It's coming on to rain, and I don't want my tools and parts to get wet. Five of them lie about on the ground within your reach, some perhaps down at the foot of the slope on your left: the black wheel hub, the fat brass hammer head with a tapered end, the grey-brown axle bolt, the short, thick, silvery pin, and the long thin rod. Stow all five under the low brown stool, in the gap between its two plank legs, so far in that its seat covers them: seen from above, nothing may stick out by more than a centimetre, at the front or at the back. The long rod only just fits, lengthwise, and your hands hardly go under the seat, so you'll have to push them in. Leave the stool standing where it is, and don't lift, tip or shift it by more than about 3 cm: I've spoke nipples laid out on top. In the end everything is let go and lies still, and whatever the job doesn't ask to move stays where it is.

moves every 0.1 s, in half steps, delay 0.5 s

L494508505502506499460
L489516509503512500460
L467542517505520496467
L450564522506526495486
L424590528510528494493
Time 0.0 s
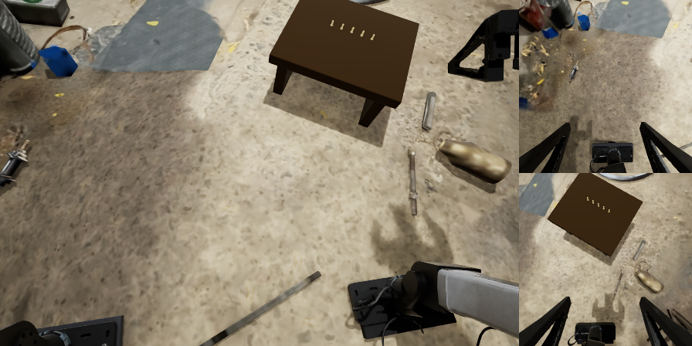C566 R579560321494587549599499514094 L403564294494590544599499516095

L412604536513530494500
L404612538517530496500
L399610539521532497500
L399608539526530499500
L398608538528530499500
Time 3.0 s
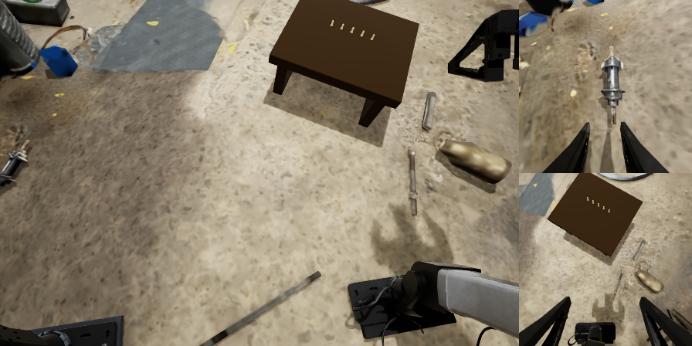C566 R579560321494587549599499514094 L332669307510573568598504481042

L503502497
L503502497
L502502496
hold
hold
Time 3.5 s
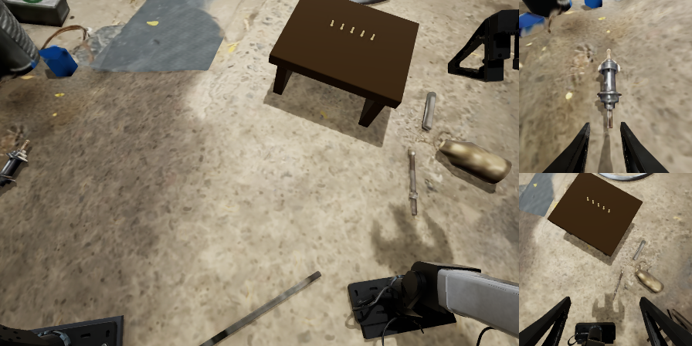C566 R579560321494587549599499514094 L333669308513571570598501481042

hold
hold
hold
L500508503
L501520504
L505538509
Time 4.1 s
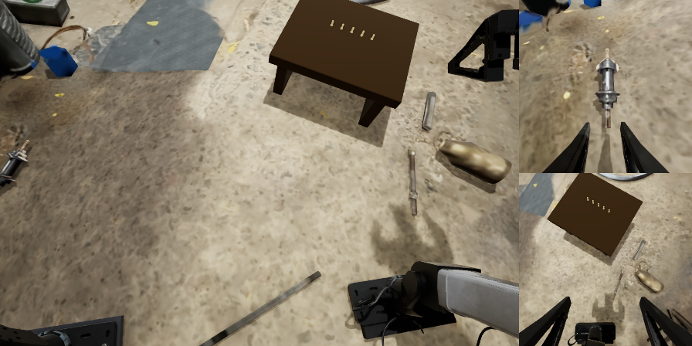C566 R579560321494587549599499514094 L334670308513571570598500481042

L512556511
L513562512
L506556513
L495538512
L486522512
L484510512500498506460
L484504509500498506460
L487504506498500504481
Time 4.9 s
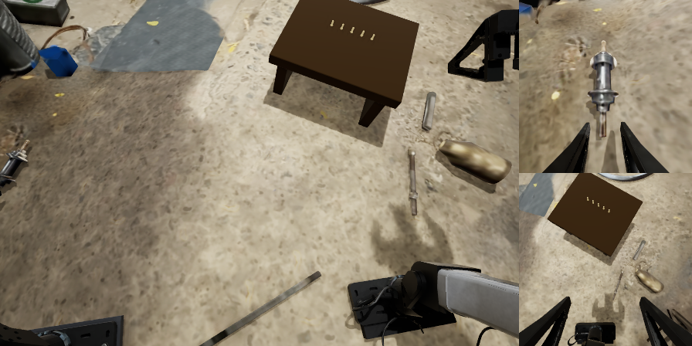C566 R579560321494587549599499514094 L337679309515571569598498480042

L491506505498500501491
L494506505498500501491
L495506504498500501491
L500494503
L503482503
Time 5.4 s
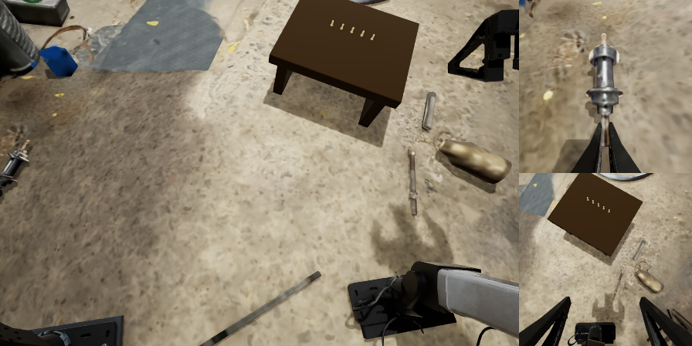C566 R579560321494587549599499514094 L336681310514571570598500481010

L510452502
L517422501
L515410503
L503404510
L482414518509500508491
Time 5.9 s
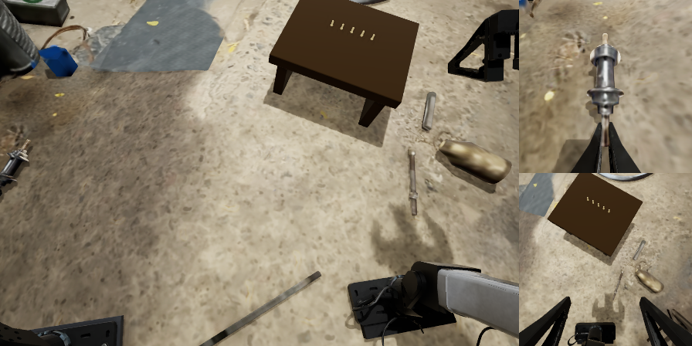C566 R579560321494587549599499514094 L336681310514570570598499481010

L479428518511500509491
L482442516511500506491
L482446513511500506491
L482446513511500506491
L482446516511500506491
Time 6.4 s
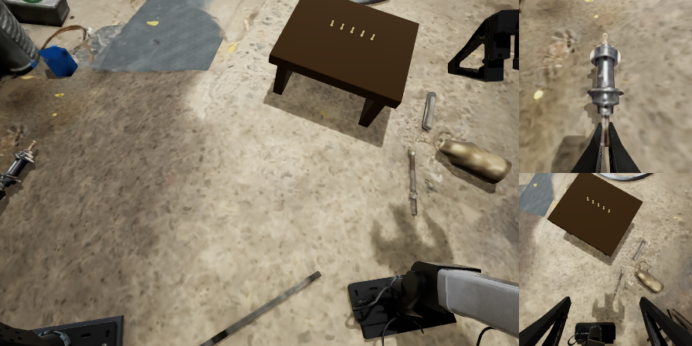C566 R579560321494587549599499514094 L342675309516574566598496481010

L483448517511500506491
L485458516511500506491
L494474511508502503491
L501492507
L505502503
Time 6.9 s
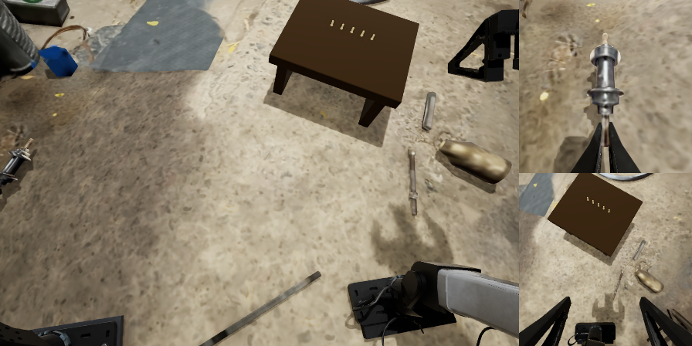C566 R579560321494587549599499514094 L341674309516574566598496481010

L504504502
L503504500
L503506500
L502506499
L502506499
